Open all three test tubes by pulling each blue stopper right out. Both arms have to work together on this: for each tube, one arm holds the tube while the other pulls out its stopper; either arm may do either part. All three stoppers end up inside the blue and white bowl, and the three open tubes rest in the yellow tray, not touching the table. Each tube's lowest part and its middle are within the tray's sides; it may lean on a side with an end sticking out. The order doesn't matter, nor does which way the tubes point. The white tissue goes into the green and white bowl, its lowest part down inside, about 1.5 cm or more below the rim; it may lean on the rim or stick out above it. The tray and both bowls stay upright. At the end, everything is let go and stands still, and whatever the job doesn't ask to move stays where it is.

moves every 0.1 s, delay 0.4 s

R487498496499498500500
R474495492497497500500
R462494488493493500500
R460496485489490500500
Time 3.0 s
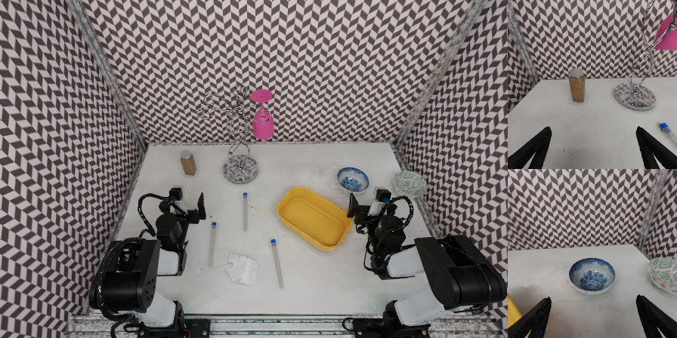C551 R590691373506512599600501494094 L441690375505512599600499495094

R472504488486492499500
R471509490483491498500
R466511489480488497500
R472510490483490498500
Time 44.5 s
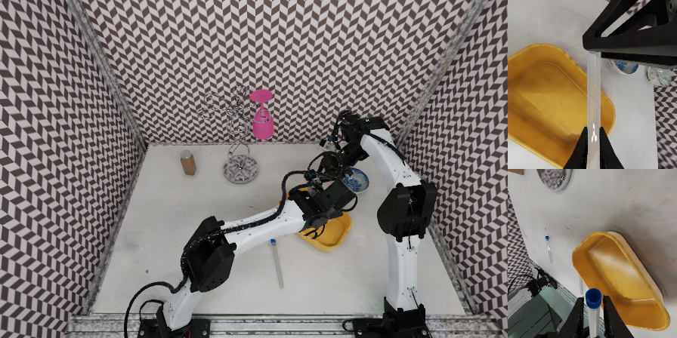C551 R549682381444583492581556515035 L553683358535574557589455505012

R505499498498501501500 L500506501500502501490
R508498499498502501500 L500509501499503502490
R511499501497504501500 L499518503498507505490
R511501503497506502500 L497527504497510508490
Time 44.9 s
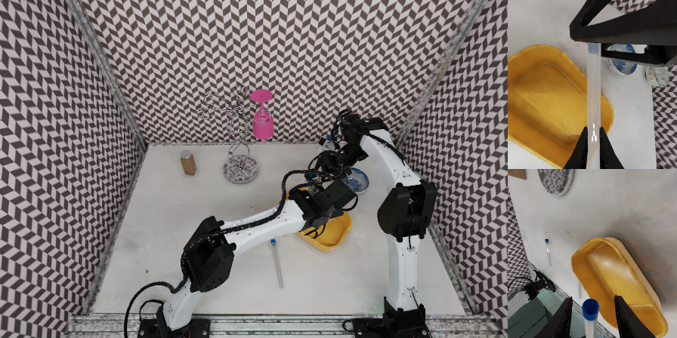C551 R549683383444583493581556516047 L553683359535574557589454505012

R510506504496507502500 L496533505497511509490
R508509505496507503500 L497538504496511510490
R505509506497507503500 L498541501496511510490
R505509507498507502495 L498541501496509510490
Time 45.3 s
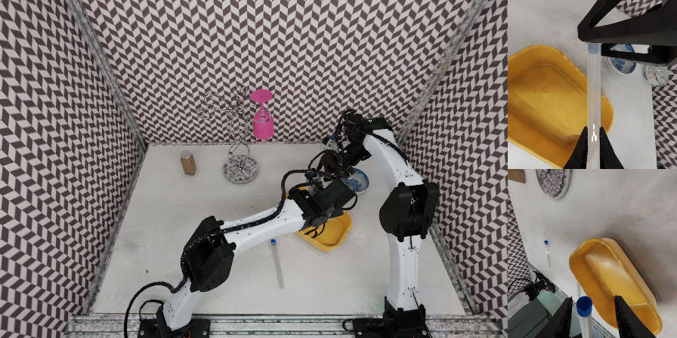C551 R552683384444583495582556514047 L553683359536574556589455502012

R504508507498507502495 L497540500496508510490
R504506508499506501500 L497539500496506509490
R505506508500506501500 L496538500496506509490
R504505507500505501500 L496536500496505508490
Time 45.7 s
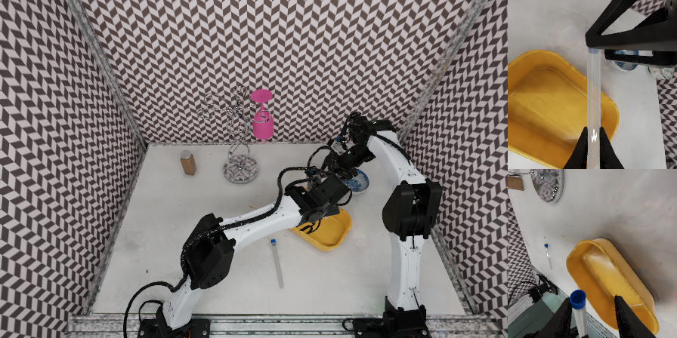C551 R555686384442581495581558508046 L552685361538576553591458495012

R503506506499505501500 L496537499496504508490
R503506507499505501500 L496536500496504508490
R502505506499504501500 L496535499496503508490
R502504504499504501500 L496534499496503507490
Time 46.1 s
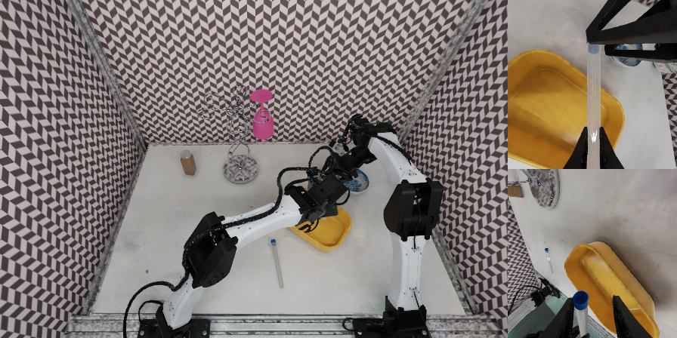C551 R556688386441581497581559504043 L552688361538577550592461491012

R501502503499503501500 L497531498496502507490
R500502501 L497530498496502506490
L497530498496502506490
L497529498496501506490
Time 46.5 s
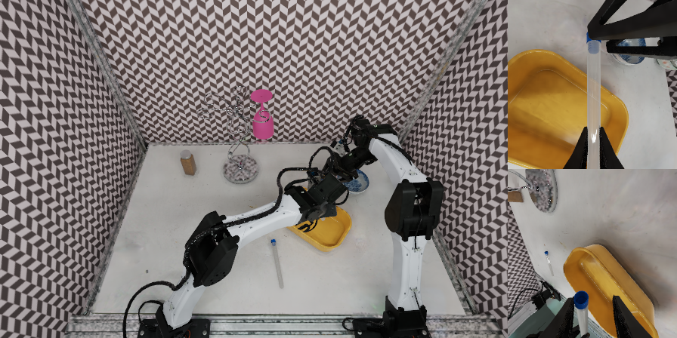C551 R557689387441581499581559501043 L552690362538578549592463489012

L497526498496501506490
L497518498497501504490
L497508498
L498501499
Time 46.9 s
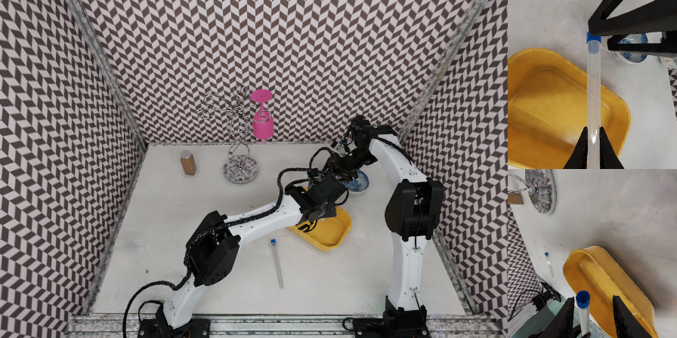C551 R557690387441581499581559500043 L552692362537579548592464488012

L499498500
L500497500
L500497500
L500497500
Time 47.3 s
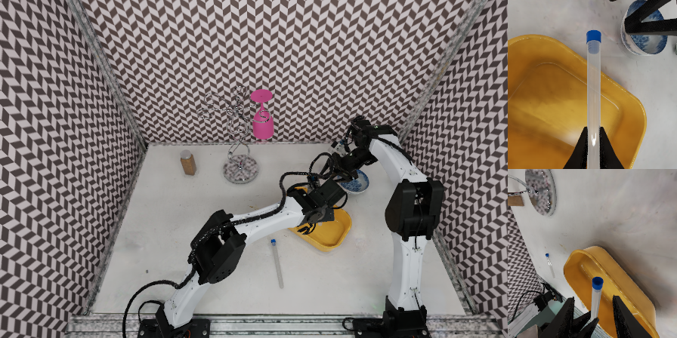C551 R557690388440580499580560499043 L551698361534582545594468488012

L500497500
L500497500
L501497500
L500497500
L500497500
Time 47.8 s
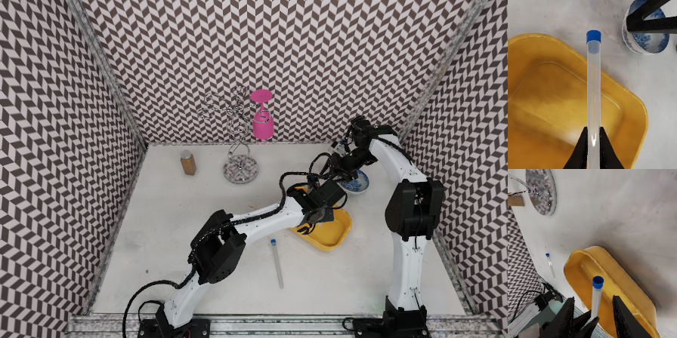C551 R557690387440580499580560499043 L551698361534583545594468488012

L500497500
L500497500
L500497500
L500497500
L500497500
L500497500
R497507500499501500495 L500497500
R495513500498503500495 L500497500
R494517500497503500500 L500497500
R493515502498503500500 L500497500
R494511504500503500500 L500497500
R492509503 L500498500
R491508503 L500498500
R489506503
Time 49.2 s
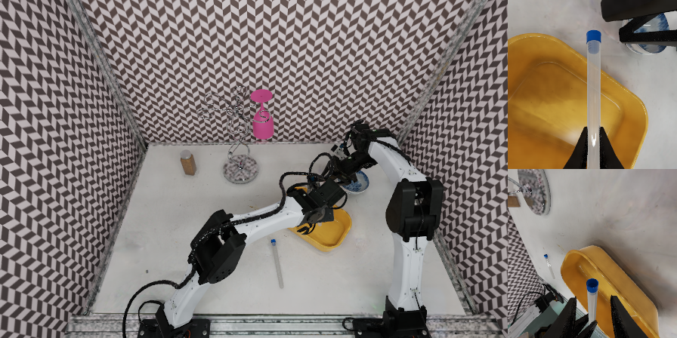C551 R557693387440580498580560495038 L551698361534583545594468488012

R489505502
R491504501501500500494
R492503502500500500494
R493502502
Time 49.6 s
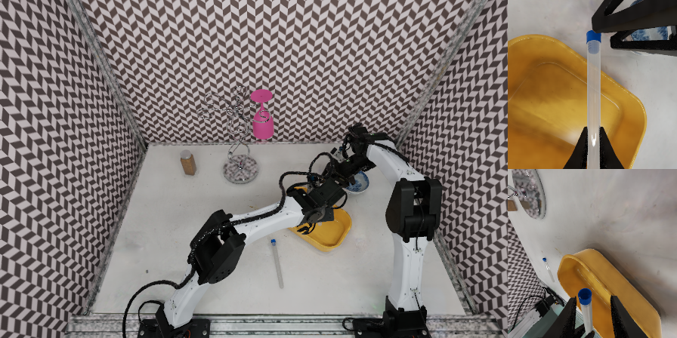C551 R556697387440580499580560492038 L551698361534582545594468488012

R494501502
R494501501
R494501501
R494501501
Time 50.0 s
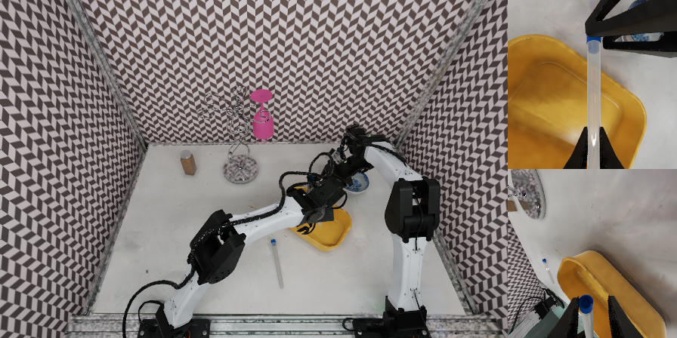C551 R555698387440580500580560492033 L551698361534582545594468488012

R495501501
R496501501
R498501502
R500501502
R500501502
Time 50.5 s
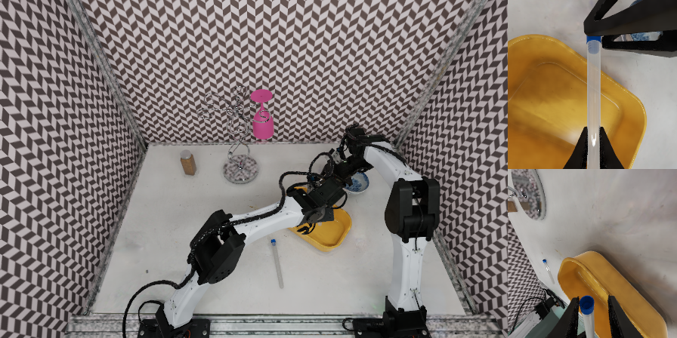C551 R554698387440580500580560492033 L551698361534582545594468488012

R500501502
R500502502
R500502501
R500503500
R500504499
R500504500
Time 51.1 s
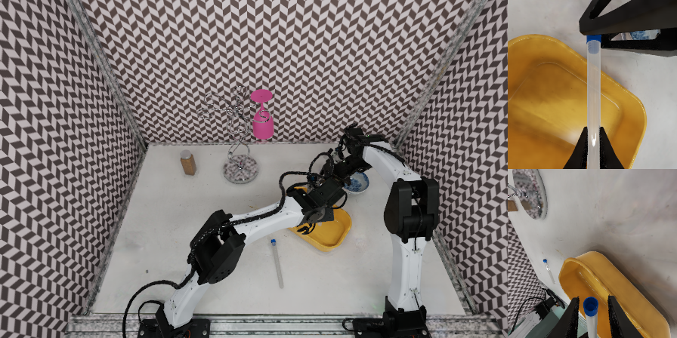C551 R553697387440580500580560493033 L551698361534582545594468488012

R500503500
R500504499
R501503499
R501503499
R501503499
R501503499
R501503499
R501503499
R501502500
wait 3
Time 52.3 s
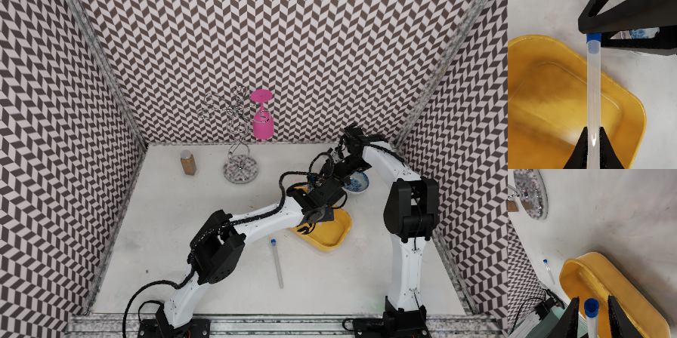C551 R553698388440580500580560493033 L551698361534582545594468488012

hold
hold
R499498499501500500492
R498497499501500500492
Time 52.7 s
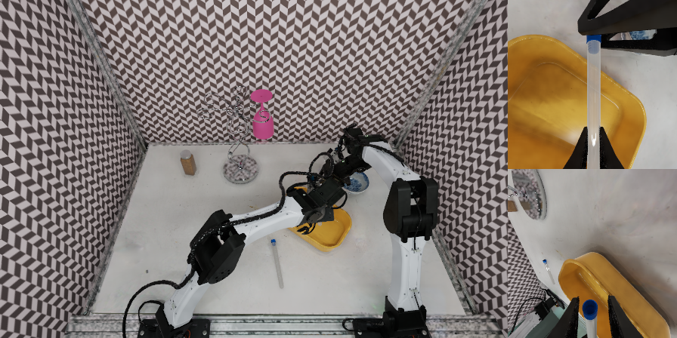C551 R553698388440580499580560493033 L551698361534582545594468488012

R498498499500500500471
R499498499500500500475
R500498499500500499487
R500498499500500499487
R500498499500500499487
R501498504 L499499498
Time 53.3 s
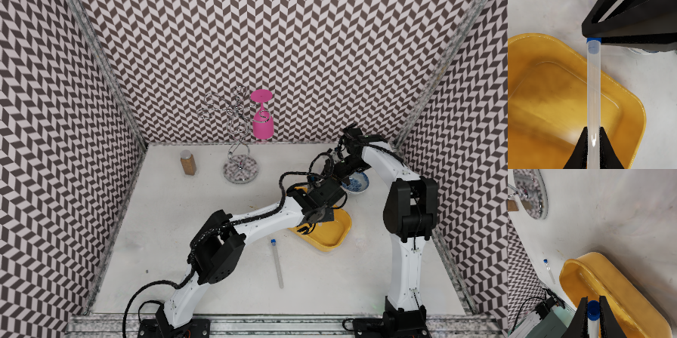C551 R553698387440580499579560493014 L551698361535583545594467488012

R502497509 L499500495
R502498514 L498500490
R502500516 L496502485
R502501514 L497502483
R504500514 L499501481
R505499509 L499500485
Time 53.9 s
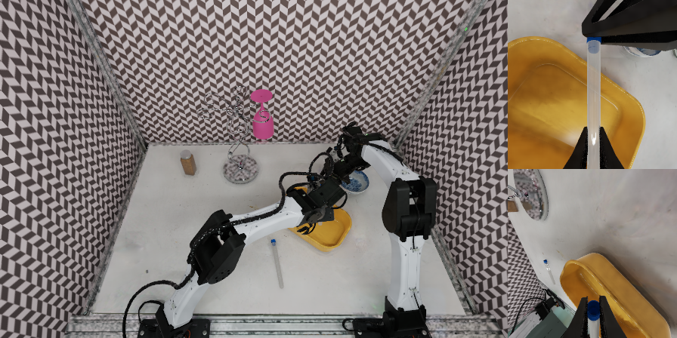C551 R553697388440580499580560493014 L551697362535581547594467488012

R505500509 L498500486
R505501506 L499498489
R505501505 L500498489
R505501506 L500498489
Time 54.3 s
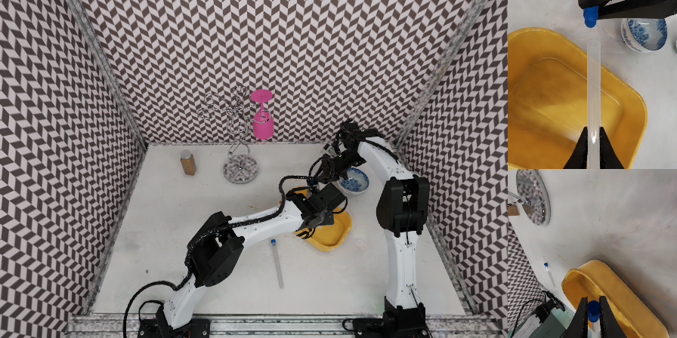C551 R552697393441581500580559494014 L550698358534582547594468488012

R505500508 L500499488
R505501505 L501498491
R505502500 L502497493
R504502498 L502497495
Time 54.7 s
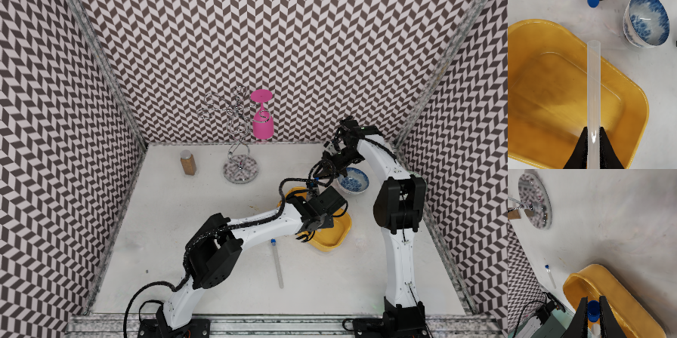C551 R552697396441581500580559494014 L550698356533582546594468489012

R504502498 L502497496
R504501499 L502497496
R504501500 L502498496
R503502500 L502498496
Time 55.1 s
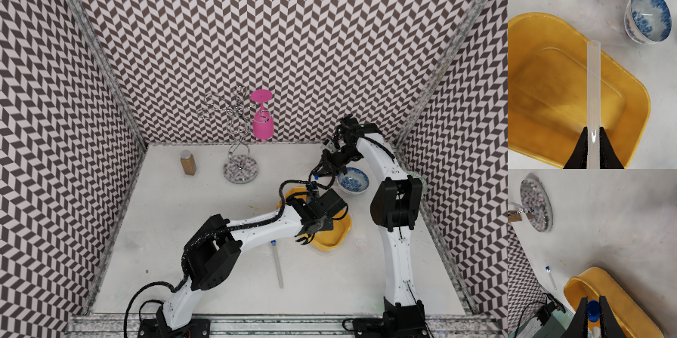C551 R552697398441581500580559494014 L549699354533582546594469489012

L502499497
L501500498
R498499500
R498498500
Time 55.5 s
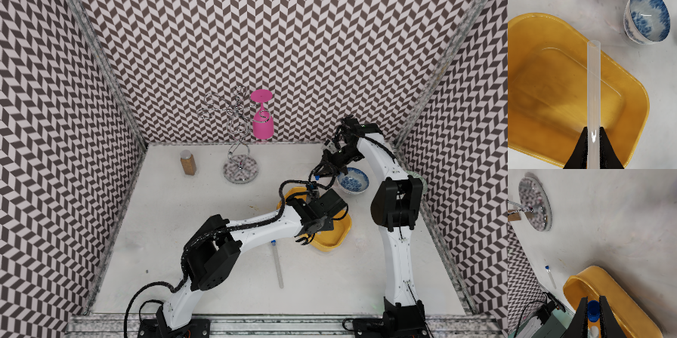C551 R553697398441581499581559493014 L549698354533582546594468489012

R498498500
R498498500
R498498500
R498498500
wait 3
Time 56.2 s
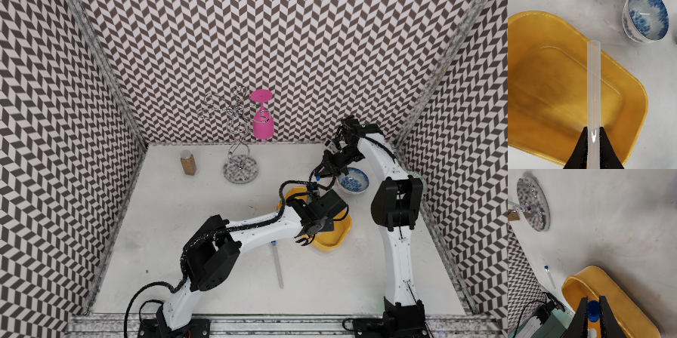C551 R554698398441581499581559493014 L550698353534582546594468489012

hold
R506498500501500499490 L500499503500494500490
R512496501502500498490 L500499505499489500490
R519494501503501495490 L500499509498482501490
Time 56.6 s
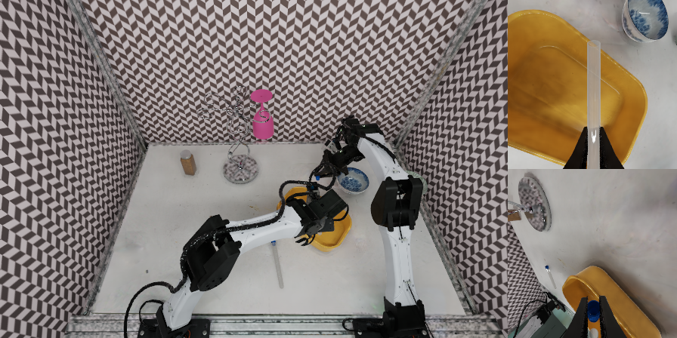C551 R553697398440580499580559493014 L550698353534582545594468488012

R526492502505501491490 L501502513497478502490
R531490502506501487490 L498513515495475505490
R533486501508501485490 L492526513493473508490
R535482501509501483490 L488532509492472509490
R536478501510501482490 L487531507492472509490
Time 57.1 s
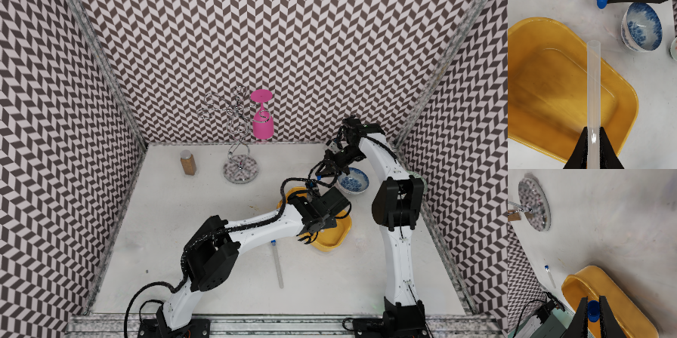C551 R555697398441581499581559493014 L551693355533581548593463498012

R537480501510501482490 L486532503492472509490
R538484501508501481490 L486535500493472509490
R539489501507500481490 L483543497493473510490
R540493501507500481490 L482550495493475510490
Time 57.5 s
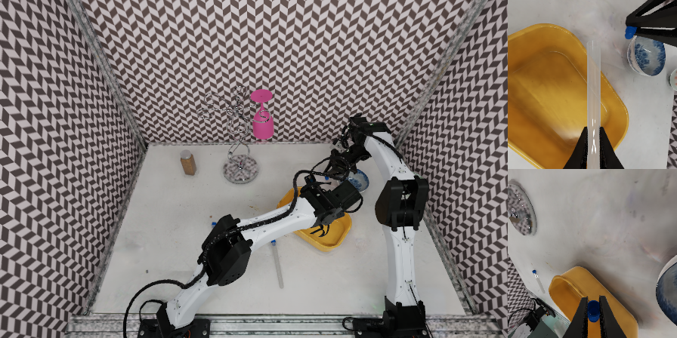C551 R563697399451587503587550494014 L553693360522583551590462522012

R540494502508500480490 L482557495494482510490
R540495503508500480490 L484560496496488510490
R538498507509500480490 L487552497498494509490
R536502509509499480490 L492545500499496507490
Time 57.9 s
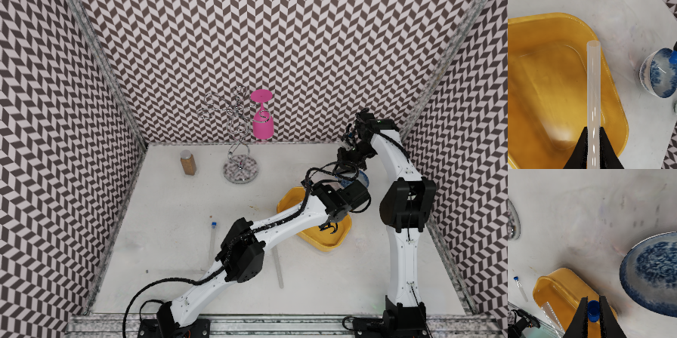C551 R572696399464593508593537497014 L554698362510586551581463546012

R537507509509499481490 L495534501500498505490
R539508511509499482490 L495528502501499505490
R531499511509500486490 L493525501500499506490
R523490511509500490490 L494520501500499506490
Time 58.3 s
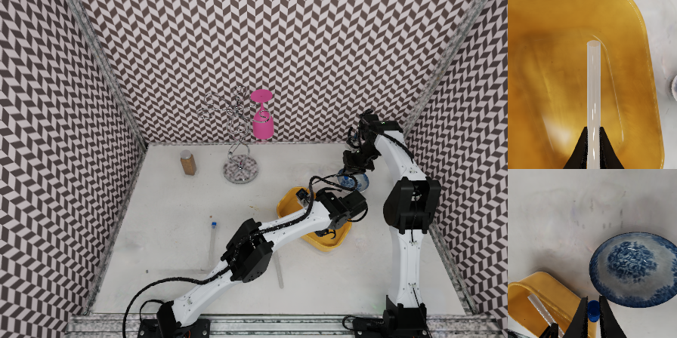C551 R581699399478597510598522498014 L551710360500588547576469557012

R514485508508500493490 L494516501500499506490
R510485505506500494490 L493516501500499506490
R509486503505500495490 L493516501500499506516
R508485503505501496490 L493516501500499506516
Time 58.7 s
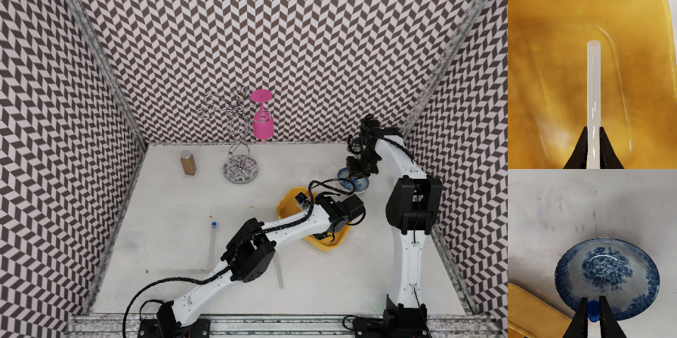C551 R588705400490599511599510500014 L551714360501588547576469557012

R507487502505501497490 L494516500500500506513
R505491502503501498490 L495513500500500505500
R504497501 L497507499
R502502501
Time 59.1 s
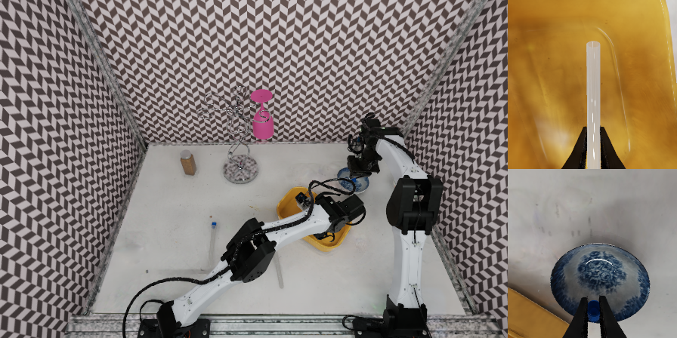C551 R590704401492599513600508501014 L551714360500588548576469557020

R501503501
R500503501 L499501499
R499503501 L501489498
R499503501 L502477497
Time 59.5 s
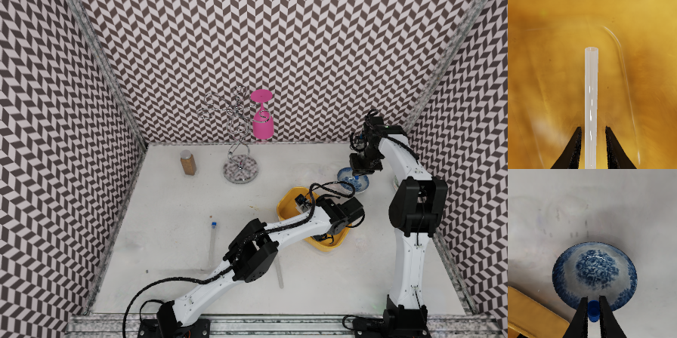C551 R591701401495598517600505501014 L550717361497588548576471558027

R499503501 L503464495499502499500
R499503501 L501456493499503498500
R499503500 L498459491499504499500
R499504500 L497456489498507499500
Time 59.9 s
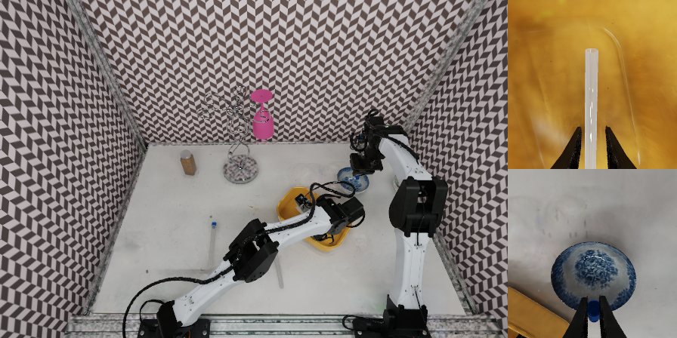C551 R591701401495598517600505500014 L551716361497587548577471557027

R500504500 L497452488498510497500
R500504500 L498447487498511496500
R500505499 L492442483498512495508
R500503499 L487439479498513494508
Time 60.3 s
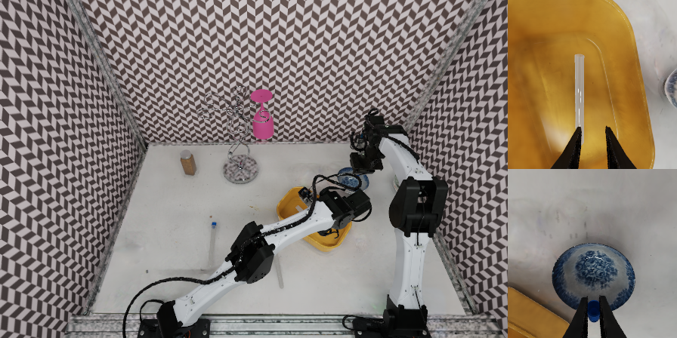C551 R591700401495598518600505500014 L552705360499587549577469556027

R500502499 L485443477498513494505
R500502499 L482458475498514494500
R500502499 L478477473497514495500
R500502499 L476491472496513497500
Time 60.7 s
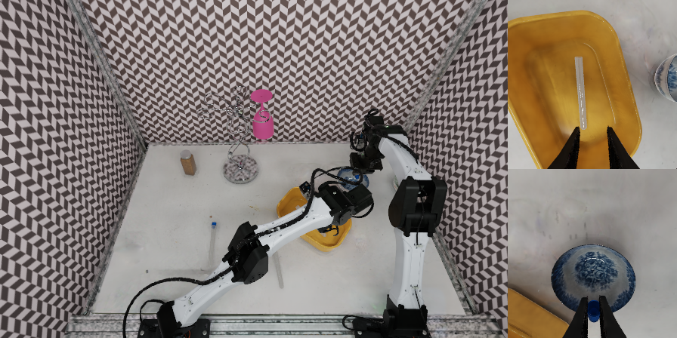C551 R591701402495598517600505500014 L550696357502588547582471550032

L481496473497513496500
L485498474497513495500
L485501474496513496500
L486504475495513497500
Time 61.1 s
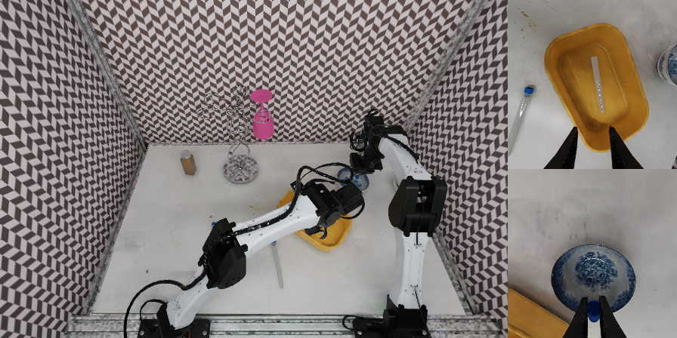C551 R591701402495598517600505500014 L540689349504590543587476542035

L486508475495513499500
L486510474494513500500
L486513473493512502500
L487513475492512502500
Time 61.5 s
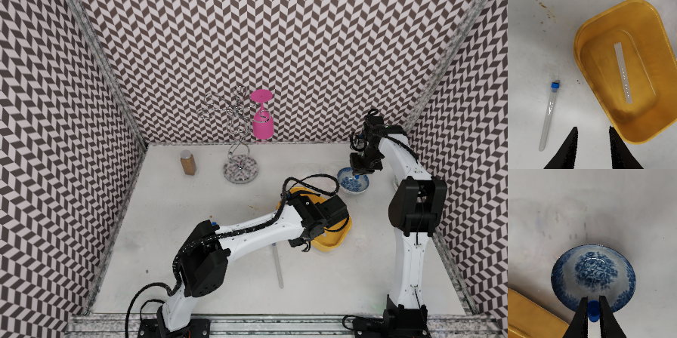C551 R591701402495598517600505500014 L530694341504593537592482535035

L488512477492511502500
L493504483494508500500
L496501486496506498500
L497501487497505497500
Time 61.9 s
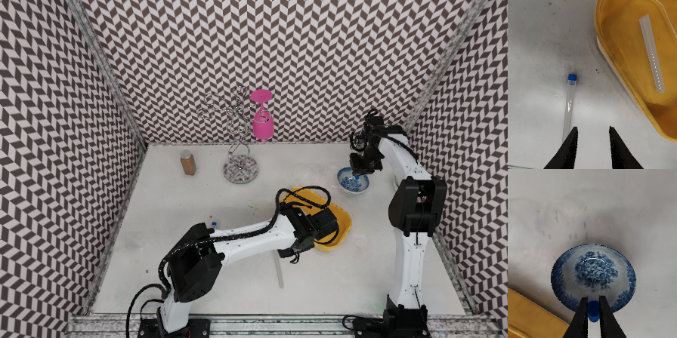C551 R591701402495598517600505500014 L524701333500595530596492526035

L495503487496505498500
L496502488497504498500
L499499491497503497500
L499499491498503496500
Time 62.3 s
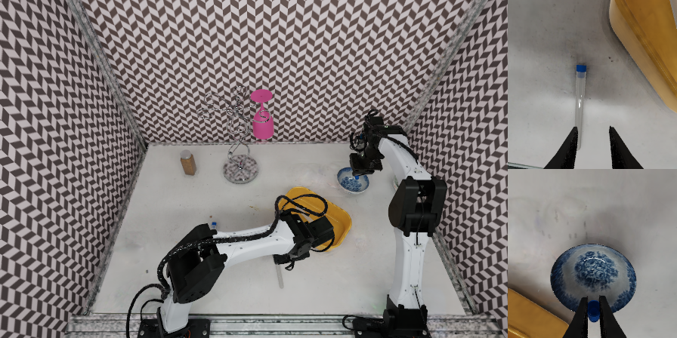C551 R591701402495598517600505500014 L520707329496597525598498520035

L499498492498503496500
L499499491497503497500
L500497492498503496500
L501496493498503496500
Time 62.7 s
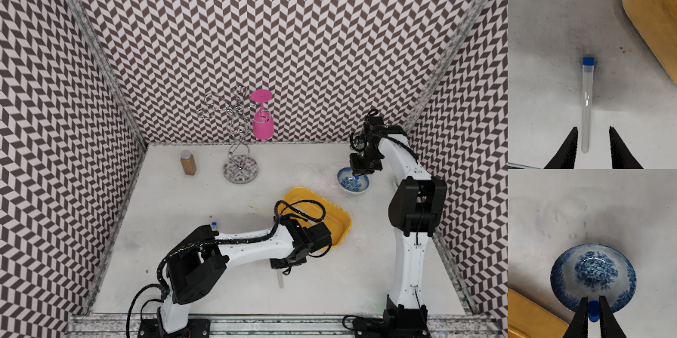C551 R591701402495598517600505500014 L518710326494597523598502518035

L500495494498502496500
L502493495498502496500
L502492496499501495500
L502492496499501495500
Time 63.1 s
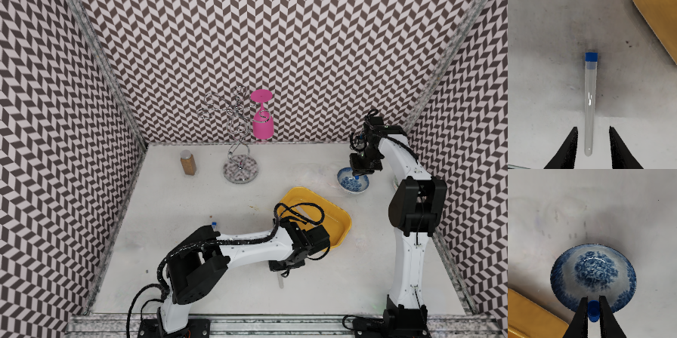C551 R591701402495598517600505500014 L517713325493597522599504516035

L502492496499501495500
L502492496499501496500
L502494498499501497500
L501498499
hold
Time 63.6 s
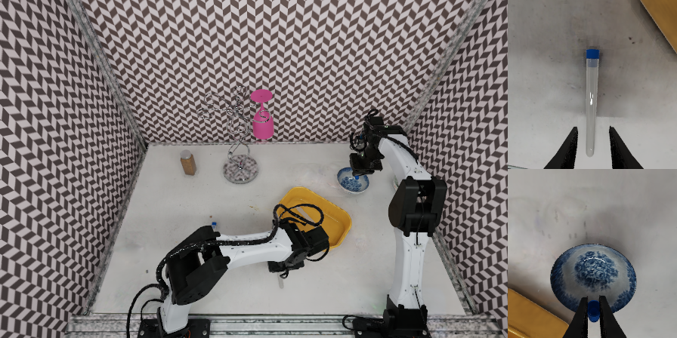C551 R591701402495598517600505500014 L517713324494598521599503516035

hold
hold
hold
hold
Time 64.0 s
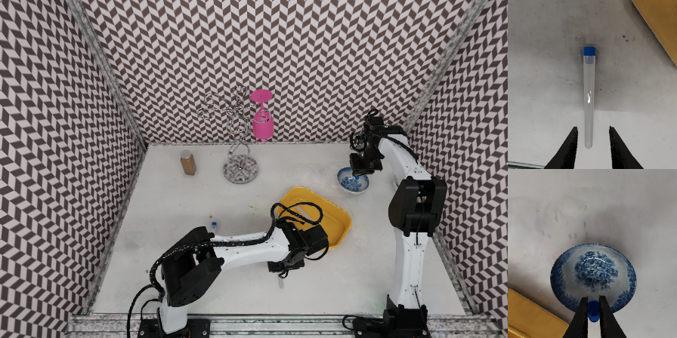C551 R591701402495598517600505500014 L517711324497598520599500515035

L497515499500501501500
L495530498500503501500
L495529498
R499512500502499498490 L501523501
R499523500503499497490 L507518503
R498529501505499496490 L506516503
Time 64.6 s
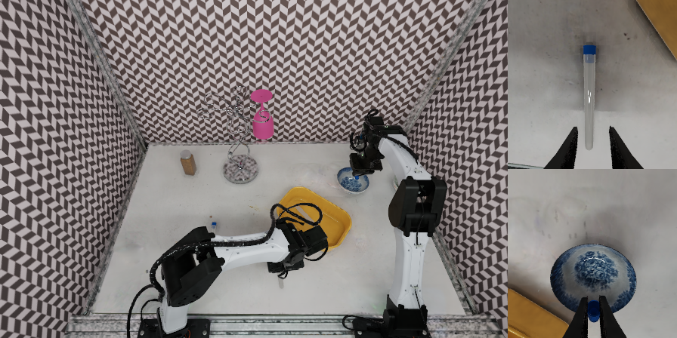C551 R591701402495598517600505500014 L517713323497598520599501514035

R498519509510499495490 L502516501
R498504517513499496490 L500514501
R497495518513499497490 L499512500
R497491513510499498490 L499511500
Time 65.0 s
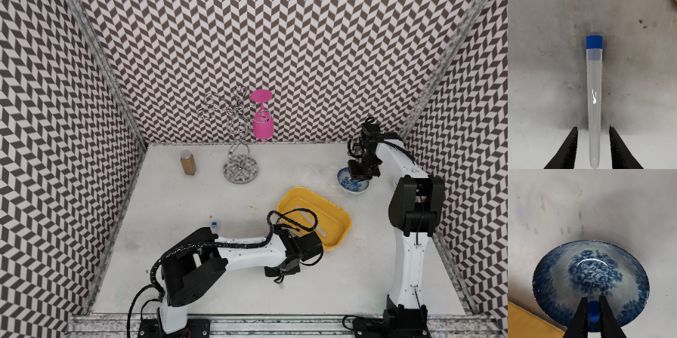C551 R592711398496599511600504500014 L516718322498598520599499512035

R497490508507500498490 L498511500
R497489506505500498490 L498511500499500503494
R497489505504500498490 L498511500499500503494
R497490505504499499490 L498509500499500502492
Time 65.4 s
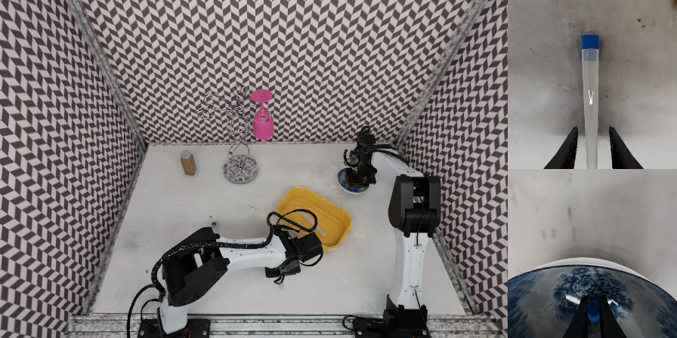C551 R592719400498599516600502501014 L516720323499598521599498512035

R497490504504499499490 L498506500500500501495
R497490504504499499514 L499506500500500501473
R497490504503499499514 L499506499499500501475
R497490504503500500512 L499506499499499501488
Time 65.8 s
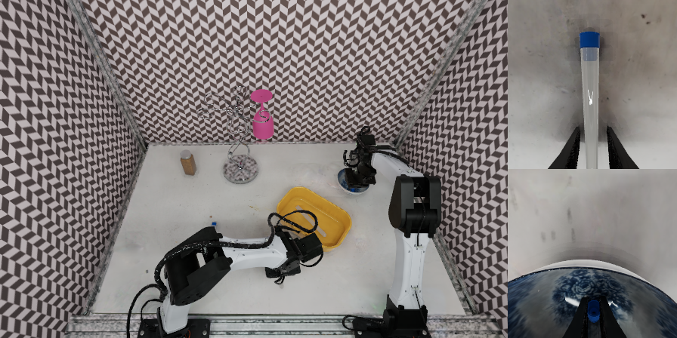C551 R592719400499598518600501500014 L516721323498598521599499511029

R498490503 L499506499499499501488
R500490503 L499506499499500501488
R500492502 L500506499
R500482500 L500499499
